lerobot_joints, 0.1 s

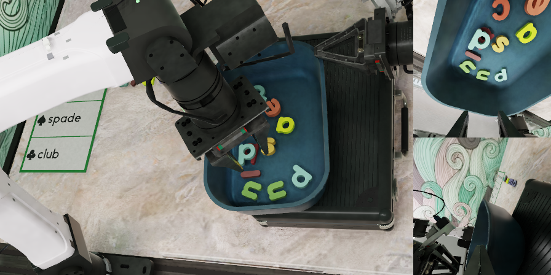R joints 15 115 42 65 -75 68, 320 -48 132, -1 100 -4, 24 -3 -97, 0. L joints -56 97 86 -77 12 -95, 148 25 166, -15 -14 -98, 63 -77 2, 33. Camera -121 -205 779, 40 40 -83, 17 -92 -36
{"right_j1.pos": 14.9, "right_j2.pos": 115.5, "right_j3.pos": 42.1, "right_j4.pos": 65.2, "right_j5.pos": -75.2, "right_j6.pos": 68.4, "right_grip.pos": 0, "left_j1.pos": -56.0, "left_j2.pos": 97.2, "left_j3.pos": 86.4, "left_j4.pos": -76.8, "left_j5.pos": 11.7, "left_j6.pos": -95.2, "left_grip.pos": 35}

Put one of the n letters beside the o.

{"right_j1.pos": 14.9, "right_j2.pos": 115.5, "right_j3.pos": 42.1, "right_j4.pos": 65.2, "right_j5.pos": -75.2, "right_j6.pos": 68.4, "right_grip.pos": 0, "left_j1.pos": -58.9, "left_j2.pos": 97.8, "left_j3.pos": 82.2, "left_j4.pos": -71.3, "left_j5.pos": 12.9, "left_j6.pos": -93.5, "left_grip.pos": 35}
